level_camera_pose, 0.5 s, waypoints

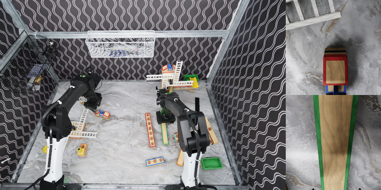R 118 862 458, 1 100 -2, 100 -1 5, 45. L -297 825 548, 1 100 0, 27 0 96, 45. Camera 914, -1 79 62, 100 1 0
R530715364501600498600499505045 L426706387501600500527500596045

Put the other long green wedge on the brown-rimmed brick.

R529723365500600499600500504046 L426706387501600500527500596046
